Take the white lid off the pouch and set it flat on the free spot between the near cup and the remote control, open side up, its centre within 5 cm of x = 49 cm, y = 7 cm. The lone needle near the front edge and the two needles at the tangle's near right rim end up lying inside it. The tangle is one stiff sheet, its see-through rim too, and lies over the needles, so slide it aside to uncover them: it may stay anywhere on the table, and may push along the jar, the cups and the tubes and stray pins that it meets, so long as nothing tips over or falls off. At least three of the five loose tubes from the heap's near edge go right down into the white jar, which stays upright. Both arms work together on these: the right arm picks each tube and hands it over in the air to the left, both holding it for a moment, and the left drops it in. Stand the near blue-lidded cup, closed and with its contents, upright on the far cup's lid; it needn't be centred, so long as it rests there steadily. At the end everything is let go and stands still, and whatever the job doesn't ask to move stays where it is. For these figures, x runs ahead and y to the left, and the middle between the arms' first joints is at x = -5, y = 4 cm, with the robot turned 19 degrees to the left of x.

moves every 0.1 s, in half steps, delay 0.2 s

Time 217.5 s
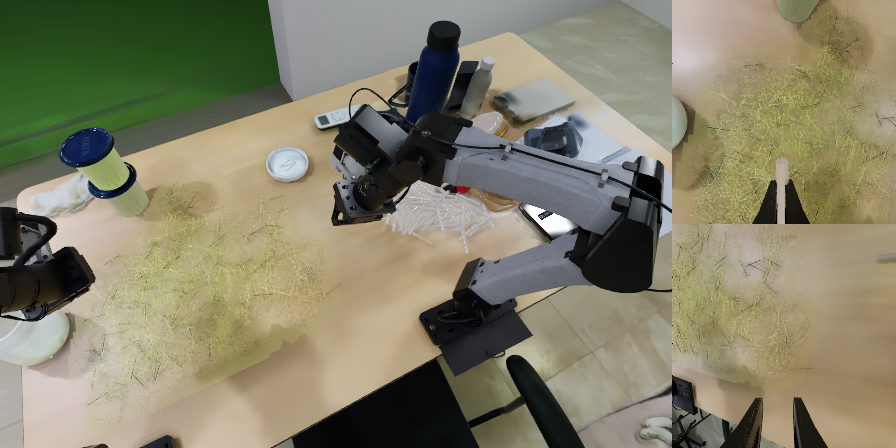C558 R502639340456589506584539537023 L397648308489587548584482552007

L393488473499484531494
L396494472498488528494
L400504471497490522494
L402512469494494517494
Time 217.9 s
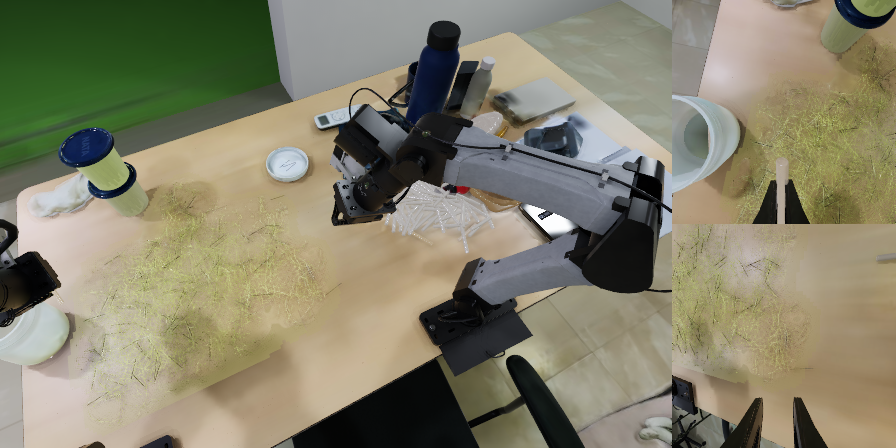C558 R502639340456589507584539537023 L383646306474585547581492559007

L412516471493498511494
L427522479492502506494
L444524485495504503494
L465518490496504501494
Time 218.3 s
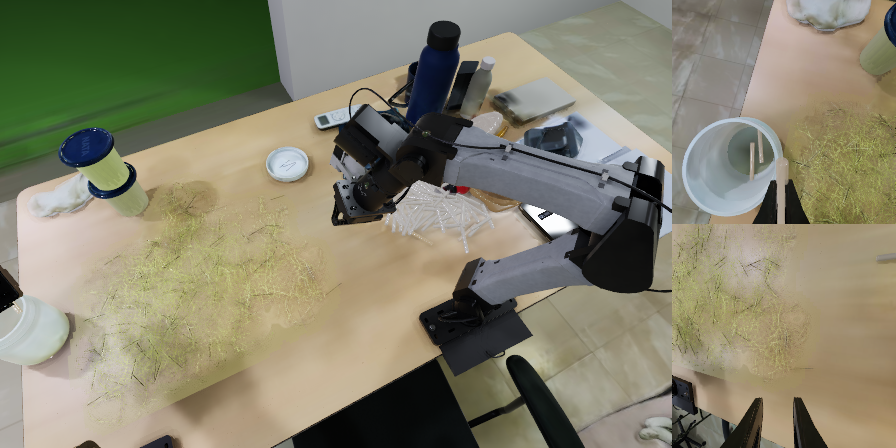C558 R502639340456589507584539537023 L365647301463581545577500564007

L471516491
L471516493
L467514492
L471512493
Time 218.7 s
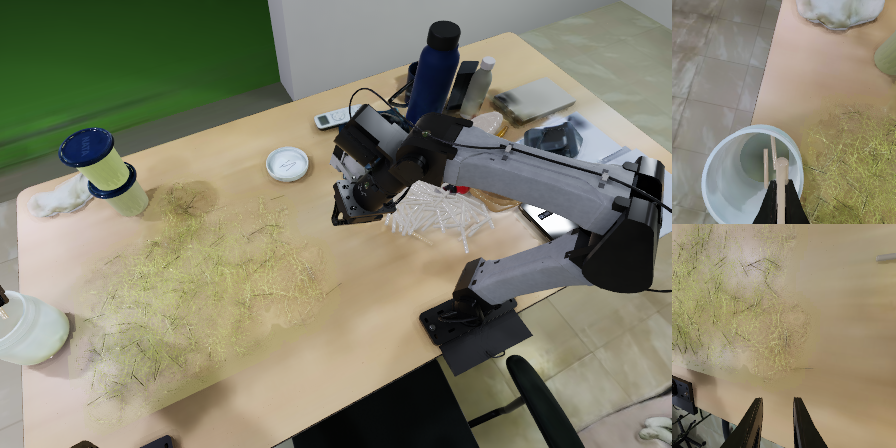C558 R502639340456589507584539537023 L360649300463582544578501563007

L473508494
L475508494
L473506494
L472506496
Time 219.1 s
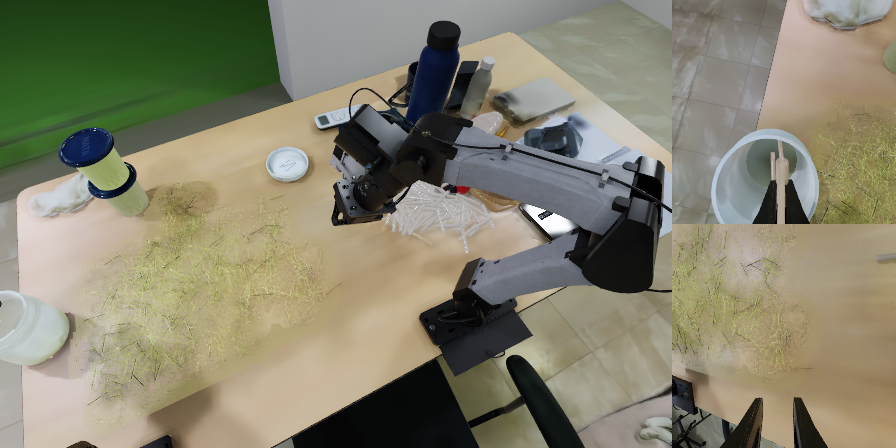C558 R502639340455589507584539537023 L356650299463582544578502563007

L478504497
L484500498
L486498499
L486498497
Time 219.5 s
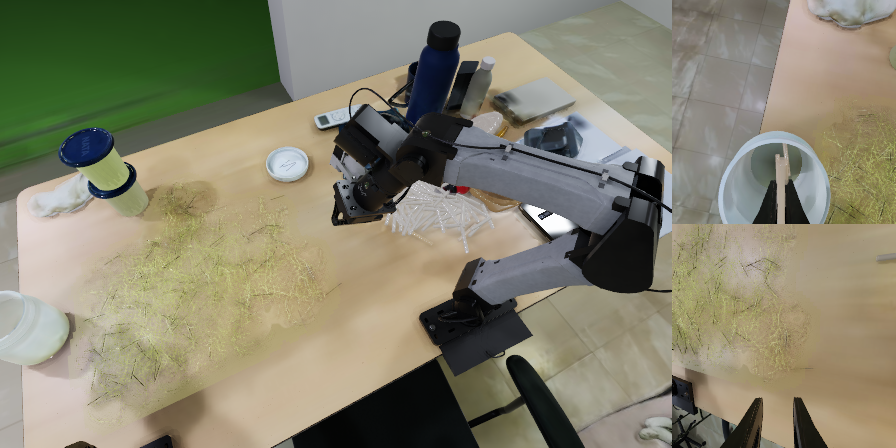C558 R502639340455589507584539537023 L354651298464582544578502562007

L484498496
L486498497
L488498499
L491496502
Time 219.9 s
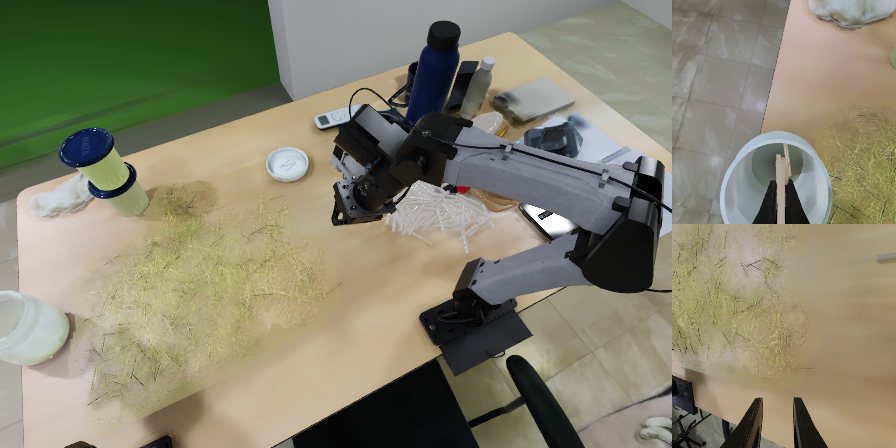C558 R502639340455589507584539537023 L354652298464582544578502562007

L494494501
L496492501
L497492503
L497494503
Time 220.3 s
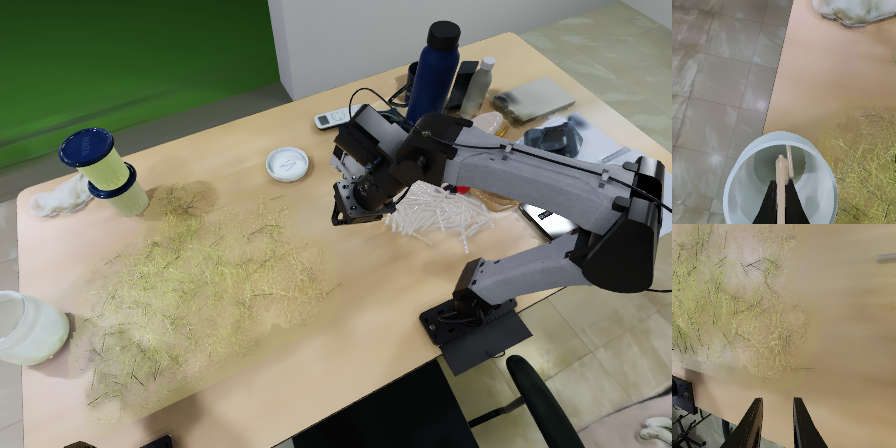C558 R502639340455589507584539537023 L353652298464583543578502563007

L500496502
hold
hold
hold
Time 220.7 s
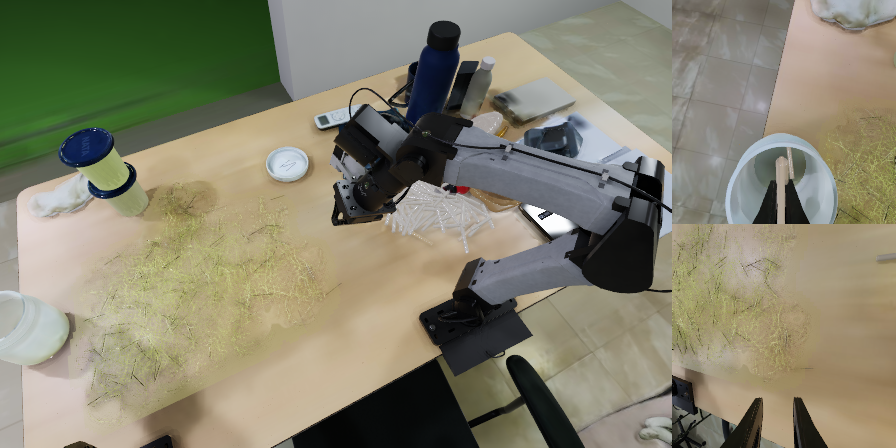C558 R502639340455589507584539537023 L353651298463582543578502563007

L500512500
L500524500
L503538497
L511556490495500495494
L513552487494500492494
L513540489494500492494
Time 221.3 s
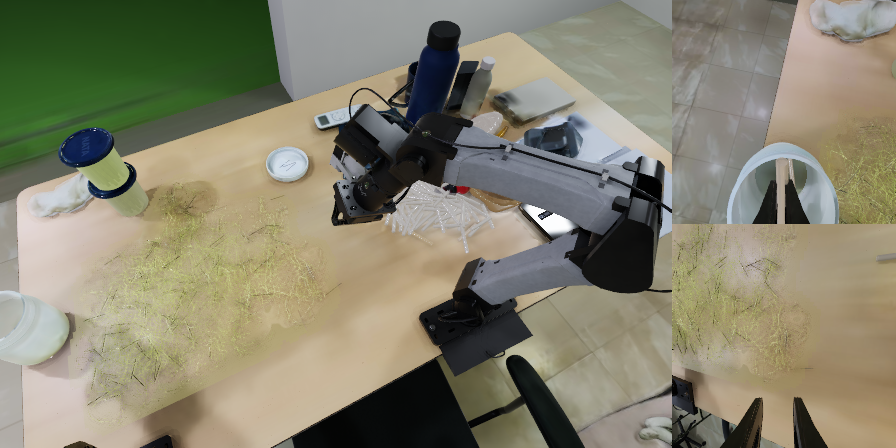C558 R502639340455589507584539537023 L351652300460579546578502563007

L511530490496500493494
L511528490495500495494
L511528490495500495540
L511530488493500494540
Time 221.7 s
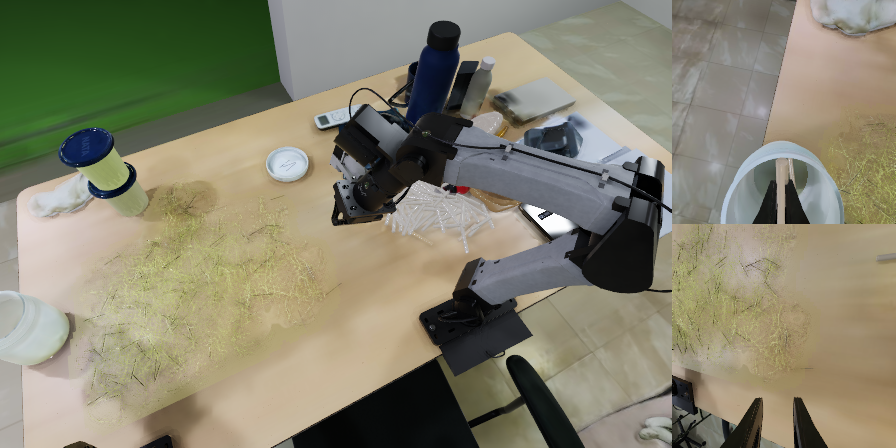C558 R502639340455589507584539537023 L351654300461580546578502563007

L508522492495500495525
L505512495
L503508497
L503504497
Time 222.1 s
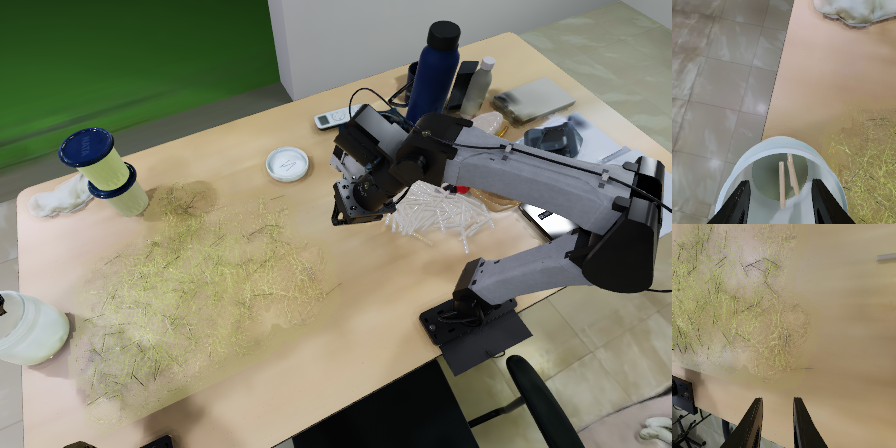C558 R502639340455589507584539537023 L352656299462581544578502563045

L502504499
hold
L502470492
L503438488
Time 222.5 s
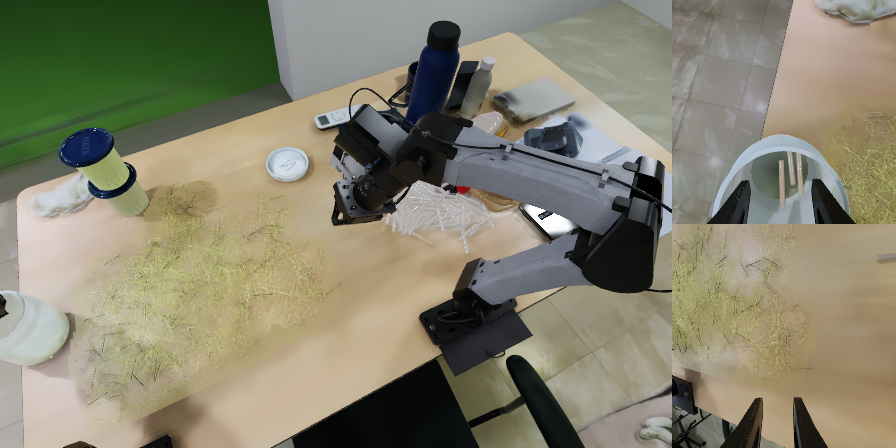C558 R502639340455589507584539537023 L352657298463582544578502563045

L494400490505500505500
L484370500512502511500
L487398501511502513500
L490432506512502511500
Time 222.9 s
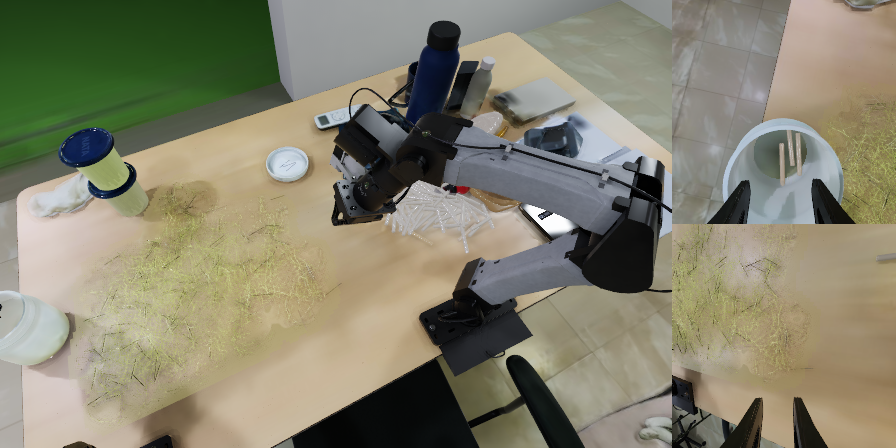C558 R502639340455589507584539537023 L355654295467586539577501563045

L495462505508502508500
L495468505506502508500
L495468505506502508500
L495468505506502508500
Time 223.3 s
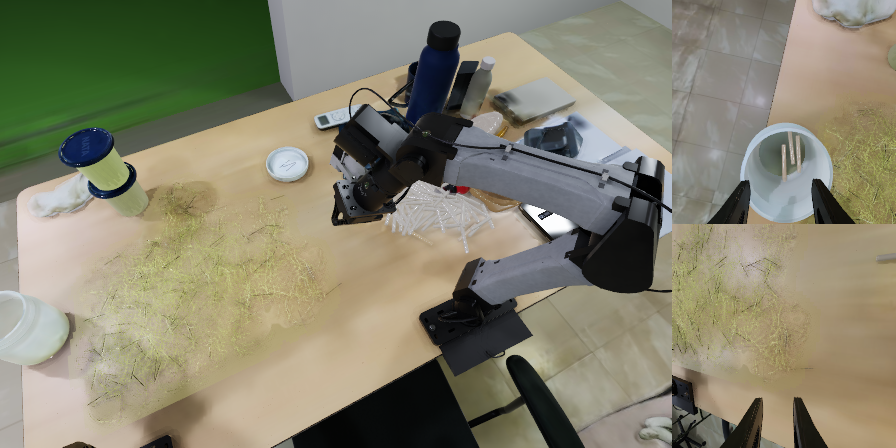C558 R502639340455589507584539537023 L353645295466584542578501563045

L497470505504500507500
L497478503503500505500
L500490500
hold
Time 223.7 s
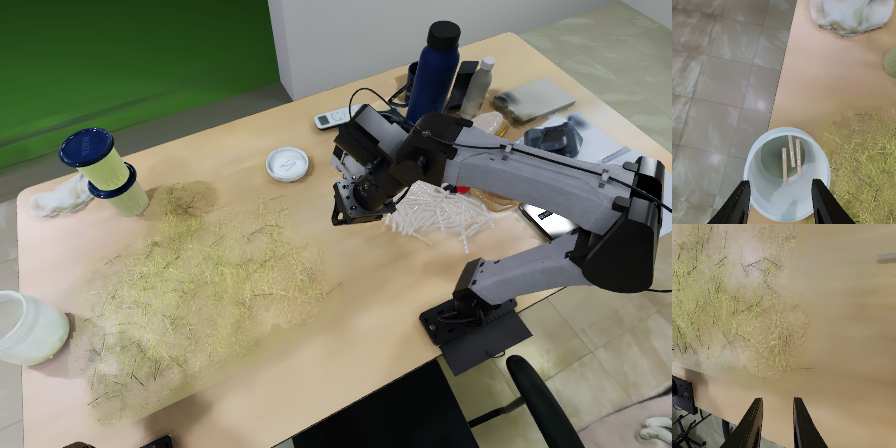C558 R502639340455589507584539537023 L353642295464582544578501563045

hold
hold
hold
hold
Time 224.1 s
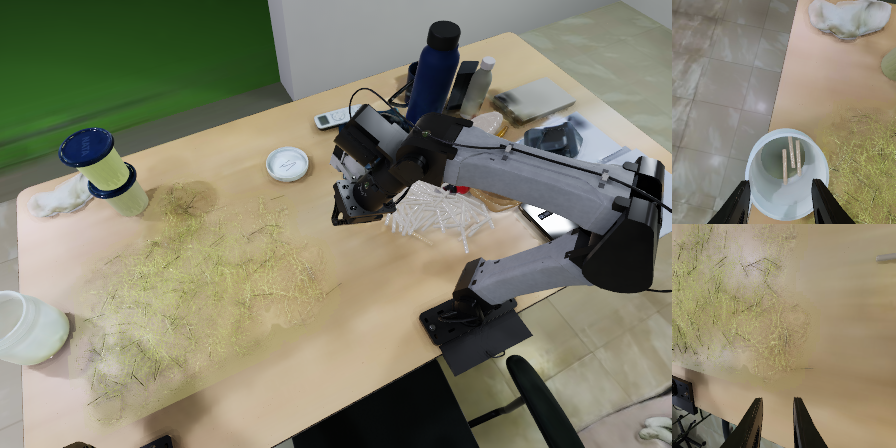C558 R502639340455589507584539537023 L353642295463582544578501563045

hold
hold
hold
hold
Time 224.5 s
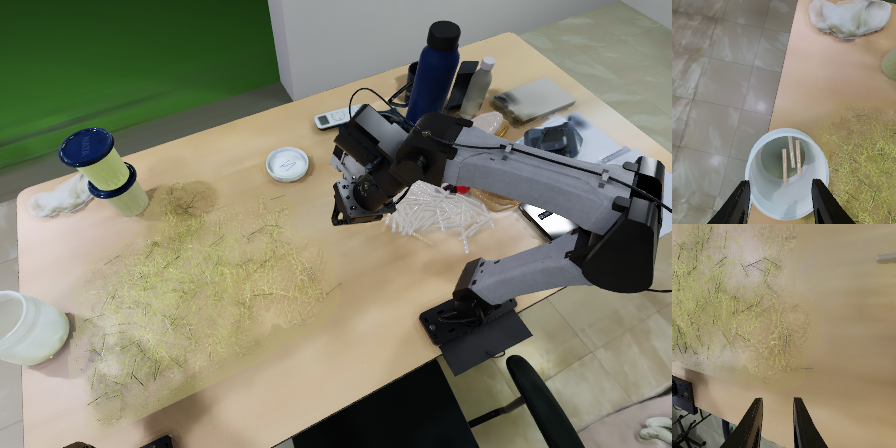C558 R502639340455589507584539537023 L353642295463582544578501563045

hold
hold
hold
hold
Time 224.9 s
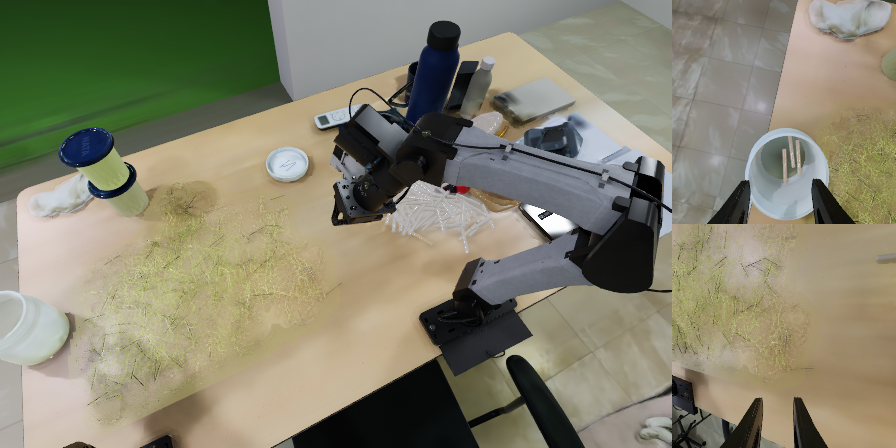C558 R502639340455589507584539537023 L353642295463582544578501563045

done
